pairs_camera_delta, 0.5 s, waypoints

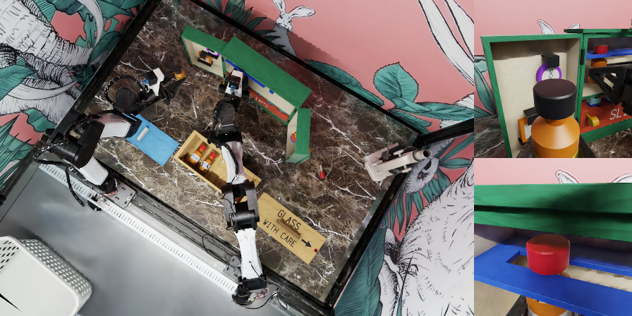R 14 -288 1098, 28 -96 6, 96 28 -3, 31. L -188 -266 1098, 83 -56 2, 56 82 -11, 31. Camera 1229, 0 -12 -99

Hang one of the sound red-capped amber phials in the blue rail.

R: position x=-4 y=+12 z=-2 rotation rx=-0.3 ry=+0.1 rz=+0.8 grip=+15 | L: position x=+0 y=+0 z=-1 rotation rx=+0.5 ry=-0.4 rz=+0.1 grip=-10
